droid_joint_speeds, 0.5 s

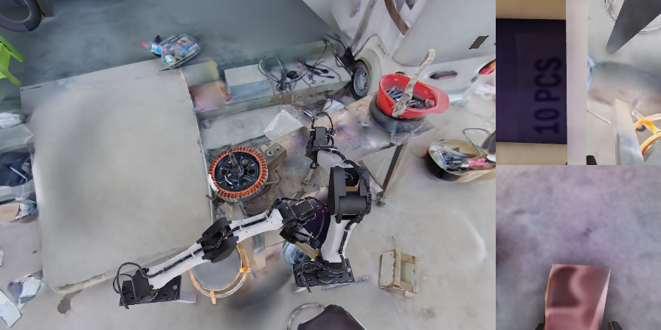R joints -4 113 75 -19 20 27, 472 -407 624, 47 -38 -79, -62 -79 1, 37. L joints -70 165 145 -56 16 64, 152 -258 500, -18 -33 -93, -70 70 -11, 6. Camera -96 -50 1529, 52 -3 -86, -9 -100 -2

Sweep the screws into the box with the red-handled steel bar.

[-0.08, -0.19, -0.25, 0.09, -0.04, -0.08, 0.63, 0.00, 0.00, 0.00, 0.00, 0.00, 0.00, 1.00]
